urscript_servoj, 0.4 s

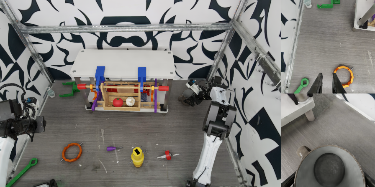R joints -21 140 116 -46 -41 -61, 543 -390 58, 48 52 -71, 74 -68 0, 92. L joints 16 60 64 -58 7 11, 268 366 223, 57 6 -82, 9 -100 -1, 18. Camera -110 -83 889, 63 0 -77, -1 -100 -1
servoj([-0.3605, 2.4360, 2.0281, -0.8041, -0.7118, -1.0559]) # right
rq_move(2) # right
servoj([0.2854, 1.0533, 1.1141, -1.0082, 0.1233, 0.1866]) # left
rq_move(205) # left

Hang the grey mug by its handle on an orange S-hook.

servoj([-0.3542, 2.4373, 2.0250, -0.7946, -0.6930, -1.0431]) # right
rq_move(0) # right
